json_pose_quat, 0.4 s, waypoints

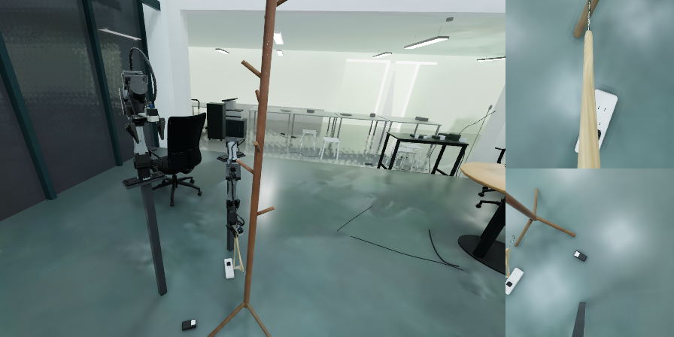R 281 -358 1178, 46 -1 -89, 0 -100 1, 93. L 274 123 421, 29 -4 -96, -28 -96 -5, 12. Camera 1148 -680 1417, -63 67 -38, 71 70 5
{"right": {"position": [0.281, -0.358, 1.178], "rotation": [0.005, 0.972, 0.000, 0.236], "gripper": 0.093}, "left": {"position": [0.274, 0.123, 0.421], "rotation": [0.004, -0.978, 0.145, -0.149], "gripper": 0.012}}

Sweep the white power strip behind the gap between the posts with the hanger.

{"right": {"position": [0.280, -0.358, 1.178]}, "left": {"position": [0.268, 0.122, 0.419], "rotation": [-0.014, -0.981, 0.149, -0.125], "gripper": 0.000}}
